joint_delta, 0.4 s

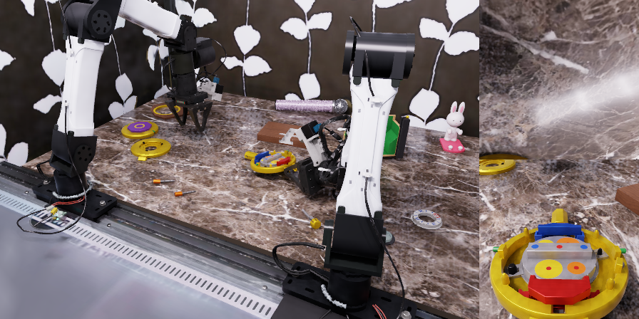R joints 15 113 24 59 -52 -24, 298 -89 36, 32 90 -30, 94 -34 0, 35. L joints -9 108 81 -61 5 9, 345 231 66, -2 -10 -100, -32 -94 10, 81. Camera -500 -400 527, 76 44 -48, 49 -87 -1

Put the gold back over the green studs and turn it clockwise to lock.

R500500500500500500485 L615480485496476629501
